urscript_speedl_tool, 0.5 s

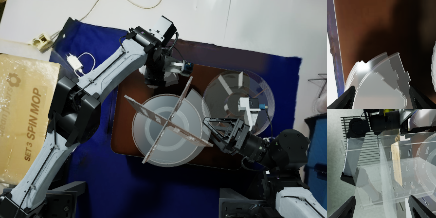R 112 606 58, -87 17 45, 12 98 -13, 79. L 1 806 259, 26 96 -5, -20 0 -98, 80. Camera 835, 0 99 16, 100 0 0

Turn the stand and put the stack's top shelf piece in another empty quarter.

speedl(in_tool([0.007, 0.002, -0.006, 0.00, 0.04, 0.02]), a=5) # right
rq_move(42) # right
speedl(in_tool([-0.010, 0.019, -0.124, -0.03, 0.02, 0.01]), a=5) # left
rq_move(55) # left
